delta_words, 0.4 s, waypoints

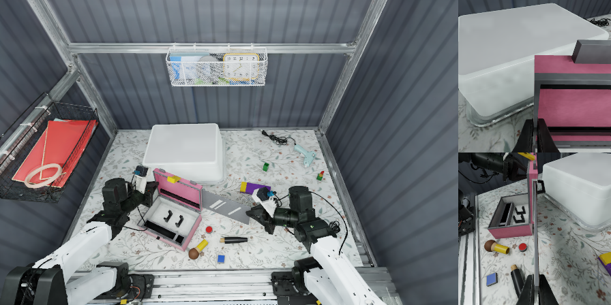R 67 705 320, -87 39 32, 40 16 90, 3. L -297 735 451, 36 45 82, 92 0 -40, 3. Camera 867, -1 77 64, 100 1 0

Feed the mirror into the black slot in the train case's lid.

R left 6 down 4 away 2 tipaway 1 tipleft 2 close 3 L tipaway 0 close 3
